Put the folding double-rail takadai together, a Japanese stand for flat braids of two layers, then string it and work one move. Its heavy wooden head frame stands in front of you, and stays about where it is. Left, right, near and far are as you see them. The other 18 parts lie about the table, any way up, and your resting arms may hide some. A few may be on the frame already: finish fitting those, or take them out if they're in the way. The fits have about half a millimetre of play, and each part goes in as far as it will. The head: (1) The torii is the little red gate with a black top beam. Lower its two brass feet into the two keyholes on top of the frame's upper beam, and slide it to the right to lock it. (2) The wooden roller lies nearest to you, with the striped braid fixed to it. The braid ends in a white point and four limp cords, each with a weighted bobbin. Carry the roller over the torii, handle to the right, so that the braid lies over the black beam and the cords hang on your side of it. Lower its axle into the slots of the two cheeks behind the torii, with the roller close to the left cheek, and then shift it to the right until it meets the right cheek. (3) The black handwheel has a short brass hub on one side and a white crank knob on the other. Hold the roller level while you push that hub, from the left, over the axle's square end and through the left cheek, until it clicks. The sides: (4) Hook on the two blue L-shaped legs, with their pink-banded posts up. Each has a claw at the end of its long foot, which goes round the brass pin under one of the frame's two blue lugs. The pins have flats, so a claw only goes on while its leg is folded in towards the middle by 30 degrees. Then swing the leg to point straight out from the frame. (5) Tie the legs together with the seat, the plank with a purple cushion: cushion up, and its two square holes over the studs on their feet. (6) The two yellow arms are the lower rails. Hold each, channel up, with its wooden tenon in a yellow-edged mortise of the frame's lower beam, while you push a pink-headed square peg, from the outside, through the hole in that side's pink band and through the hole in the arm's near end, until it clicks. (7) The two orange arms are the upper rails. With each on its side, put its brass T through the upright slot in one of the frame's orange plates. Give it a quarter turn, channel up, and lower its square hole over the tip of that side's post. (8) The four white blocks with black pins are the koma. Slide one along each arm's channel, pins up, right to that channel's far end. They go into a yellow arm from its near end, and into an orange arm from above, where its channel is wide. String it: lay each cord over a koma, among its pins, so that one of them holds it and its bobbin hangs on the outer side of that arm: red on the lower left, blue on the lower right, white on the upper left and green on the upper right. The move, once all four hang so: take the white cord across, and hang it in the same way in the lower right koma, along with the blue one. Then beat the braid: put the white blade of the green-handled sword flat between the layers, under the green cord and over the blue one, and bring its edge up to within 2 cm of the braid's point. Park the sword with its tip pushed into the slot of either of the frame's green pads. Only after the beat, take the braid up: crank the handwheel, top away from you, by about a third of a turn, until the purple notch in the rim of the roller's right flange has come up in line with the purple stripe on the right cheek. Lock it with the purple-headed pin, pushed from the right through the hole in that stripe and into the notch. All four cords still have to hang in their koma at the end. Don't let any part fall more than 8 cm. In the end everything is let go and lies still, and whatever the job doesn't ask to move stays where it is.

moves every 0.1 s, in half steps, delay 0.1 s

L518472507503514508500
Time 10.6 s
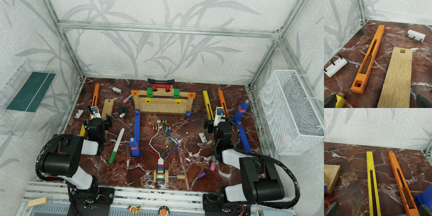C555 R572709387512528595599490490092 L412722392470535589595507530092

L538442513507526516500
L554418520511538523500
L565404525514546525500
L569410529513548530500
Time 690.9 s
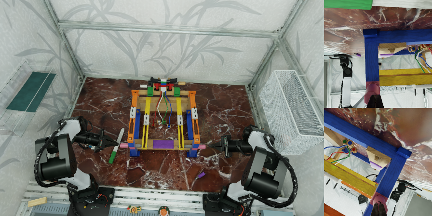C555 R558716347419553523504545411000 L448716347585552502499497600000

R484490487493500510500 L507490487494498494500
R484490487493500510500 L504494493
R484490487493500510500 L500496497499498499509
R484490487493500510500
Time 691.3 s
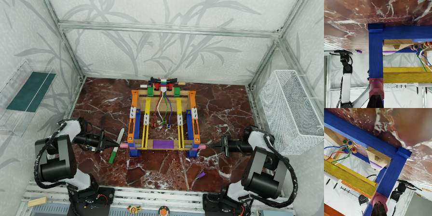C555 R558716347418553523504545411000 L449715345586550502499499600000

R486490486493500510500
R489492489494500509500
R493494490494500506500
R496496493
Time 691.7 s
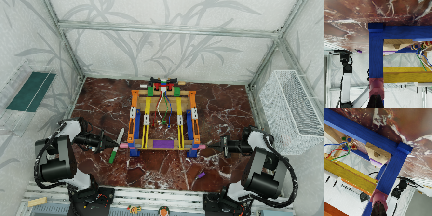C555 R557715346417551522503544410000 L449714345587550502498500600000

R496498493
R497498494
R497498494
R497498494
R497498494
R497498494
R497498494
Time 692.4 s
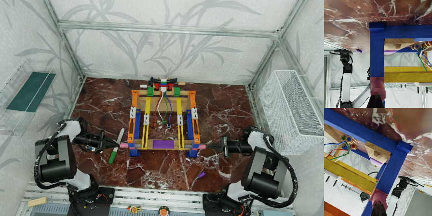C555 R556715345417551522503544410000 L449714345587550501498500600000

R497498497
hold
hold
R496500499500500500490 L504500501500500500490
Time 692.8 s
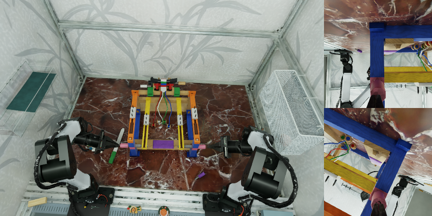C555 R556715345416550522502543410000 L449714345587550501498500600000

R490500499 L507500501
R487500499 L510500501
R487500501 L511502506
R487498504501502501500 L511500506503502497500
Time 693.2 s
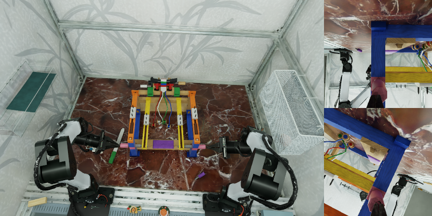C555 R554715344416550520503542409000 L450714344587550501498502600000

R486498503501502504500 L513496504501502496500
R486498500500500506500 L513494504503500494500
R489498500500500506500 L511496506
R490498501 L509496506
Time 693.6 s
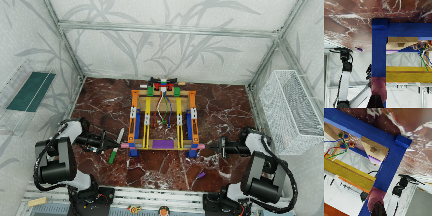C555 R553715344416550521502542409000 L451714344587549501498502600000

R490498501 L506498506
R490498501 L506498506
R492496500 L506498506
R492496500 L506498506
